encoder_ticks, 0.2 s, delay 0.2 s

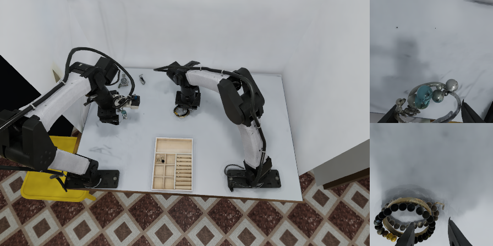R joints 39 122 89 -59 1 45, 305 -59 32, -1 -1 -100, -10 -100 1, 35. L joints -19 81 64 -71 6 65, 221 218 133, 0 -10 -99, -99 -12 1, 67. Camera -196 -45 872, 46 0 -89, 0 -100 0
2494,3432,3065,1377,2056,2561,35,1834,2967,2772,1238,2116,2782,67

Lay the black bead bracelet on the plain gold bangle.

2492,3421,3129,1298,2056,2560,36,1834,2967,2772,1238,2116,2782,63
